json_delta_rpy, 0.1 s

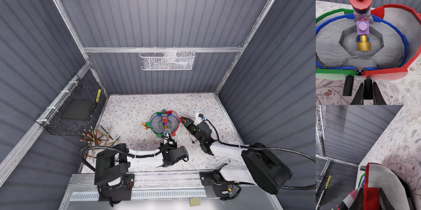R 345 -129 146, 88 45 -18, 3 -42 -91, 22. L 225 -14 95, 86 -6 -50, 0 -99 13, 11. Camera -59 56 792, 64 -1 -77, -2 -100 -1

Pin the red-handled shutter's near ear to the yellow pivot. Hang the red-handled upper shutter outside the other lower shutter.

{"right": {"grip": 0.23}, "left": {"position": {"x": -1.1, "y": -1.1, "z": -1.3}, "rotation": {"roll": -0.2, "pitch": 0.5, "yaw": -0.4}, "grip": 0.00}}
